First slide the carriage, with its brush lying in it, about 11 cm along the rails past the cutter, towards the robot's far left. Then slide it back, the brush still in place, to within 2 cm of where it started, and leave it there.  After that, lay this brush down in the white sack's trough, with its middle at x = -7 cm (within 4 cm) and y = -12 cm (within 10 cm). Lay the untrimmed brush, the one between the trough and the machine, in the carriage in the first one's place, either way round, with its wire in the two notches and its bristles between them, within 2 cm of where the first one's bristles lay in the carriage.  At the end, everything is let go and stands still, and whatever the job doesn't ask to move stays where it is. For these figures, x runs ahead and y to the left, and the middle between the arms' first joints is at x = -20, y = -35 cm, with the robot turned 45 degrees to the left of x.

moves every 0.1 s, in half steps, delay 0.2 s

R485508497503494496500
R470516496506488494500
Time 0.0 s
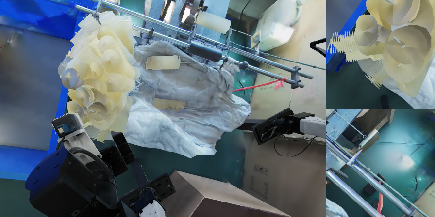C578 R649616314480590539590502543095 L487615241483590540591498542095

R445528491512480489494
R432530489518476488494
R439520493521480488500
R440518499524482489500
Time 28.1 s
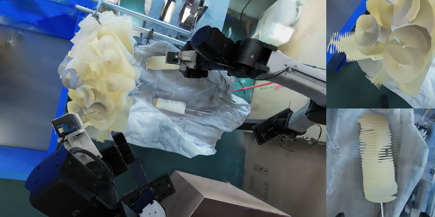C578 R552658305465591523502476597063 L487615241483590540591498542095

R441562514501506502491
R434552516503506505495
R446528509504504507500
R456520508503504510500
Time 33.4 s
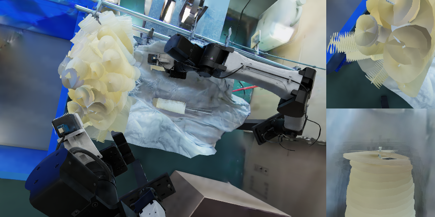C578 R545678307471594520509482598029 L487615241483590540591498542095

R569378485475522514490
R587398505477518508490
R589400524484514509490
R581410531492508511490
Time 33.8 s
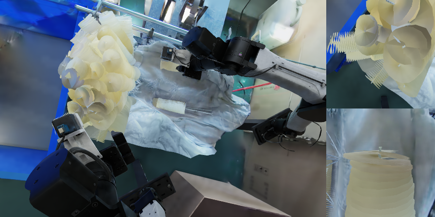C578 R552662303468594513519492598029 L487615241483590540591498542095

R574428535494502510490
R568440540498496508490
R563444548499494510490
R558450555500494509490
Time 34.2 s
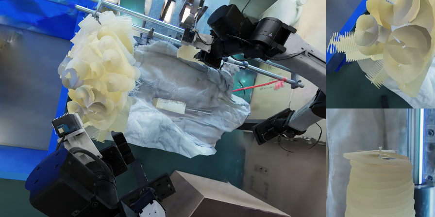C578 R565655311468594510528499596029 L487615241483590540591498542095

R553450560503492510490
R557454574507494505490
R547466581507494505490
R531480577506492506490
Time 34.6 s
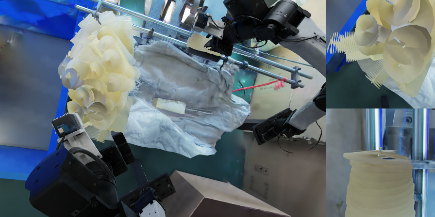C578 R574654321467594507528503596029 L487615241483590540591498542095

R522496565503490505490
R513494536500490504490
R508488532501490506490
R505480529504490507490
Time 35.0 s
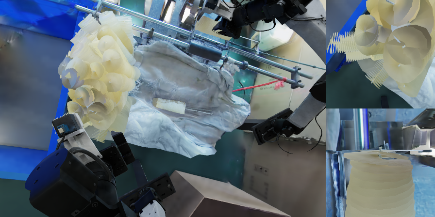C578 R580654335467594510530501595029 L487615241483590540591498542095

R503480535504490507490
R505480522503492505490
R505484518503494505490
R505486509501494506490
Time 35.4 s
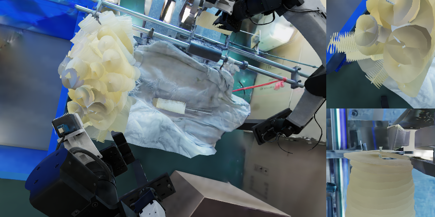C578 R582656340466594509528501596029 L487615241483590540591498542095

R501486511501494506490
R501488515502494508490
R501488515504494507490
R501484513504494507490
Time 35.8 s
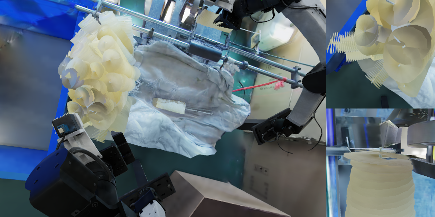C578 R583658343467594508528501596029 L487615241483590540591498542095

R496484514504494507490
R496486514504494507490
R494482510504494507490
R497476506505496509490
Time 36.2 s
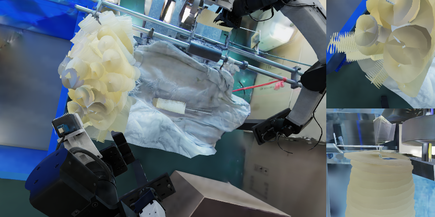C578 R584660344467594508527502596029 L487615241483590540591498542095

R494470506505496509490
R493470504505496509490
R495470503505496509490
R495470503505496509490
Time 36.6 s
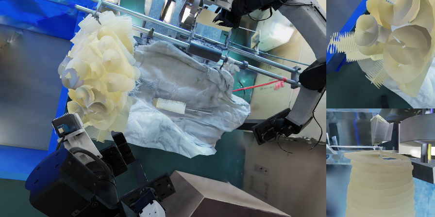C578 R584661345467594507527502596029 L487615241483590540591498542095

R495470503507496508490
R497472504506498506490
R496474502505498504490
R498474501505498504490
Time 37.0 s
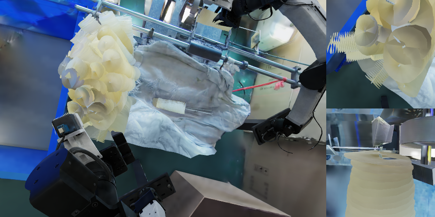C578 R584661345466594507526503597029 L487615241483590540591498542095

R498476501
R502484499
R502490499
R502496499
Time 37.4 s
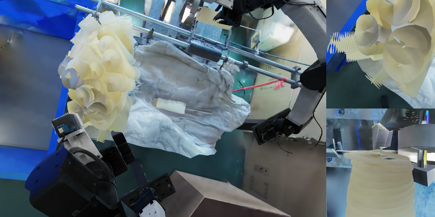C578 R583658345464593508525501597029 L487615241483590540591498542095

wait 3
R501512502
R500524504
R500532504
R500540504
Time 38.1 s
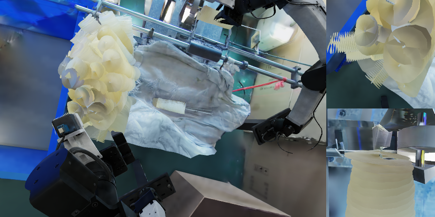C578 R583657346463593509525501597029 L487615241483590540591498542095

R501534502
R499528503
R497526504
R498526501
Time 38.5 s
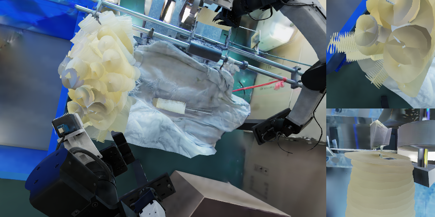C578 R583661346464593508525501597029 L487615241483590540591498542095

R498528501
R500530500
R500524500
R498516501
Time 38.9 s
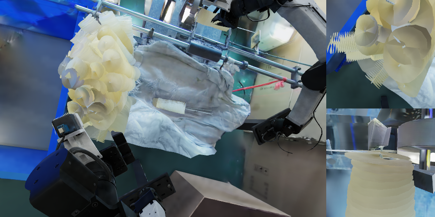C578 R583664346464593508525501597029 L487615241483590540591498542095

R498510501
R500510500
R501510497
R501510497
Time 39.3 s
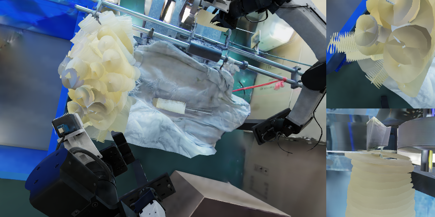C578 R583665346464593509525501597028 L487615241483590540591498542095

R501510497
R500506500
hold
hold
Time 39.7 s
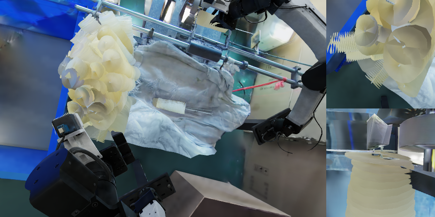C578 R583666346464593508525501597028 L487615241483590540591498542095

hold
R501502497500500500515
R502502499500500500515
R502500499500500500514
hold
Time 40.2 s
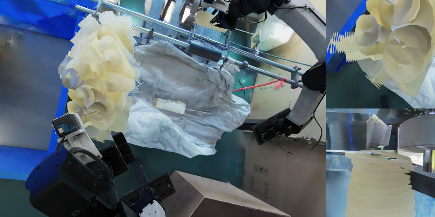C578 R583666346464593508525501597035 L487615241483590540591498542095

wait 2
R500480500
R500462500
R503436501
R506418499
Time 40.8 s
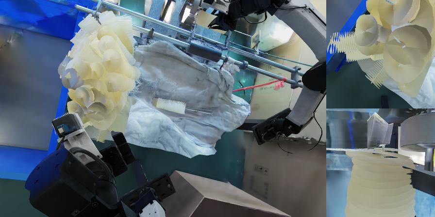C578 R583666346464593508525501597042 L487615241483590540591498542095

R536416487499502503522
R565424473497502506522
R587430463494500510530
R587426468500500516520
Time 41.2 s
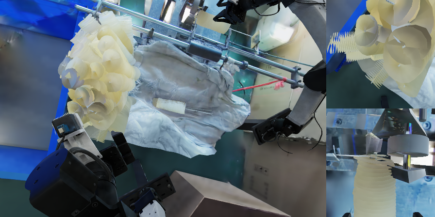C578 R585652347460591512525498597058 L487615241483590540591498542095

R562442475501498515517
R535468481500496512507
R508494489497494506500
R496514493495494503500
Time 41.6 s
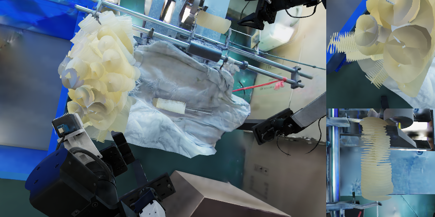C578 R600639343454588515529498596088 L487615241483590540591498542095

R494518494494496501500
R493516495496496500500
R493514495
R494514497
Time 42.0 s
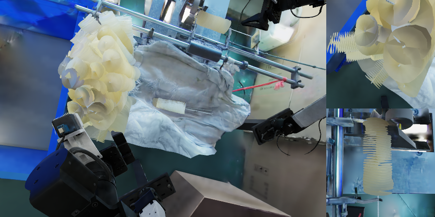C578 R601637342452587514527499596089 L487615241483590540591498542095

R495512498
R496508500
R496508502
R498508501
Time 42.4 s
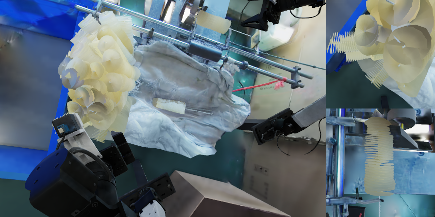C578 R600638342452587513526500597089 L487615241483590540591498542095

R499508503
R498508501
R498508501
R498508501
R498508501
R500506500
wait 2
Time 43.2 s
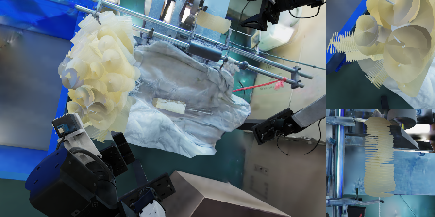C578 R600639342452587513526500597089 L487615241483590540591498542095

hold
hold
hold
hold
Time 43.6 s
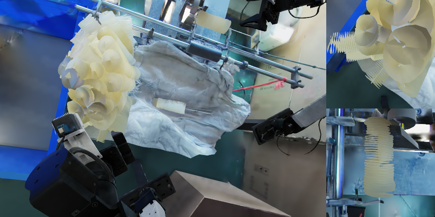C578 R600639342452587513526500597089 L487615241483590540591498542095

hold
hold
hold
hold
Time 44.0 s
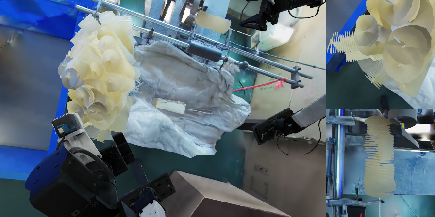C578 R600639342452587512526501597089 L487615241483590540591498542095

hold
hold
hold
hold
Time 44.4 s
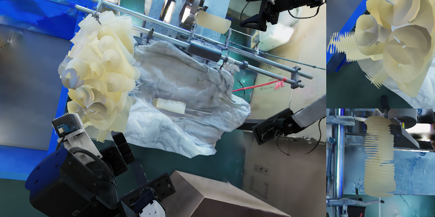C578 R600639342452587512526501597089 L487615241483590540591498542095

done
